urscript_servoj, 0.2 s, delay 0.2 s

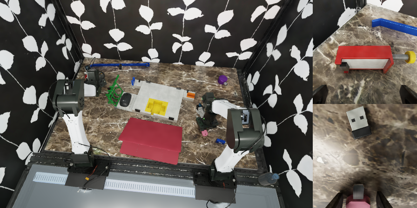R joints 8 98 52 -47 1 -12, 259 -268 13, -4 -2 -100, 34 -94 0, 43. L joints 7 121 63 21 -21 -14, 512 427 43, 70 45 -55, 54 -84 -1, 94. Camera -175 -28 909, 54 4 -84, 9 -100 2
servoj([0.1435, 1.7056, 0.9113, -0.8119, 0.0113, -0.2116]) # right
rq_move(139) # right
servoj([0.1230, 2.1058, 1.1055, 0.3744, -0.3718, -0.2434]) # left
rq_move(4) # left

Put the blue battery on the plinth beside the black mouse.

servoj([0.0297, 1.6161, 1.0218, -1.0963, 0.0084, -0.1629]) # right
rq_move(80) # right
rq_move(5) # left
